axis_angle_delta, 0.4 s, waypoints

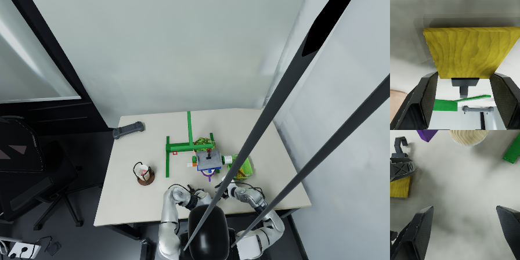R 285 -114 60, 49 47 -74, 59 -80 -11, 66. L 283 38 15, 50 29 -82, -52 85 -1, 53. Camera -59 41 1023, 62 -3 -78, -6 -100 -1

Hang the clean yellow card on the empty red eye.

right rotation: 0.29 0.95 -0.12 0.1; gripper: 6.6
left position: 4.5 5.9 13.1; rotation: 0.13 -0.65 -0.75 26.2; gripper: 1.2
